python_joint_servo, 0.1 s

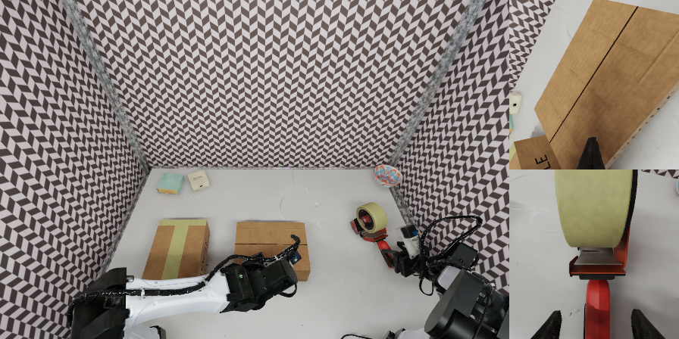R joints -43 84 34 -9 -49 -52, 300 -409 81, 76 32 -57, 39 -92 2, 59. L joints -70 87 56 -28 -40 4, 226 13 141, 73 -16 -66, -62 -54 -57, 0. Camera -91 28 856, 70 3 -72, 2 -100 -1
right.servo_j([-0.750, 1.458, 0.597, -0.161, -0.860, -0.911])
right.gripper.move(0.059)
left.servo_j([-1.217, 1.512, 0.978, -0.481, -0.701, 0.064])
left.gripper.move(0.000)

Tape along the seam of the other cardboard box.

right.servo_j([-0.754, 1.467, 0.588, -0.159, -0.868, -0.910])
right.gripper.move(0.060)
left.gripper.move(0.001)
